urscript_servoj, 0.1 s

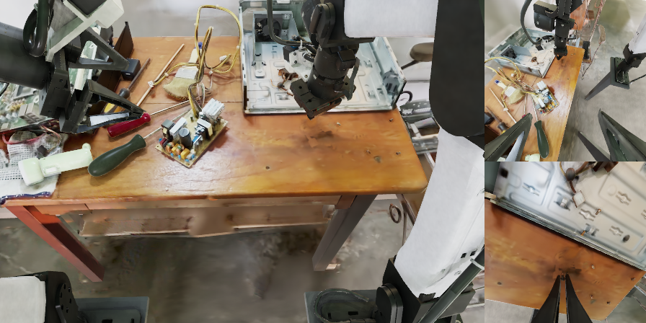R joints 10 109 76 -46 3 -17, 385 -168 55, 20 -1 -98, 44 -89 10, 5. L joints 9 74 69 -74 54 75, 249 130 251, 24 -78 -58, -95 -31 2, 91. Camera -82 0 548, 58 -4 -81, -4 -100 2
servoj([0.1761, 1.8994, 1.3180, -0.7977, 0.0551, -0.2910]) # right
rq_move(240) # right
servoj([0.1555, 1.2905, 1.2052, -1.2910, 0.9482, 1.3032]) # left
rq_move(2) # left

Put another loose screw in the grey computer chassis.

servoj([0.1104, 1.9752, 1.4551, -0.7582, 0.0708, -0.4422]) # right
rq_move(253) # right
rq_move(0) # left
